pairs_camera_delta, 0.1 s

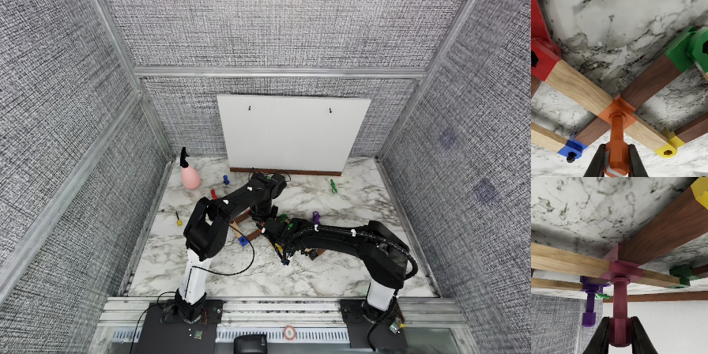R 131 212 873, 29 1 96, -90 -34 28, 19. L -9 187 895, -2 68 73, 97 20 -16, 19. Camera 886, 0 -64 -77

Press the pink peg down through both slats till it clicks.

R: position x=+1 y=+3 z=+3 rotation rx=-0.1 ry=-0.1 rz=+0.1 grip=-14 | L: position x=+0 y=+0 z=+0 grip=-14
